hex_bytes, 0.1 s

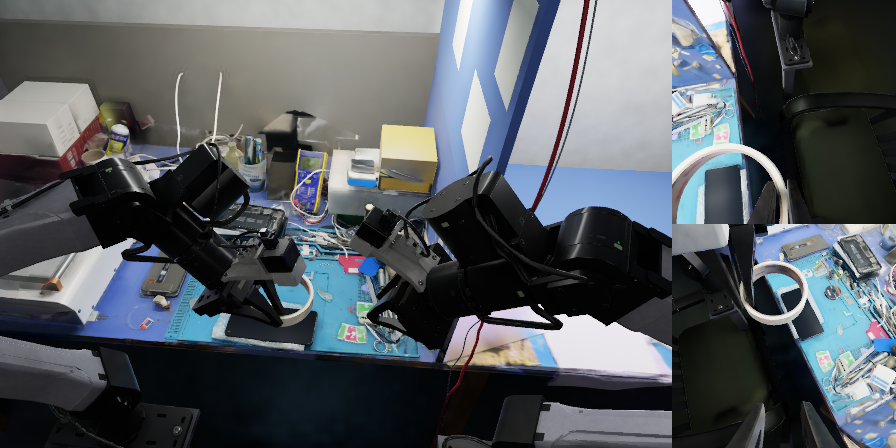R 55 444 323, -62 71 33, 48 1 88, 28. L -79 487 340, 65 73 -20, -29 -1 -96, 10. Camera 709, 0 69 72, 100 0 0

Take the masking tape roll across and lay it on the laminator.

800800800800800800B1A79A7177A68E97CE6DDF82
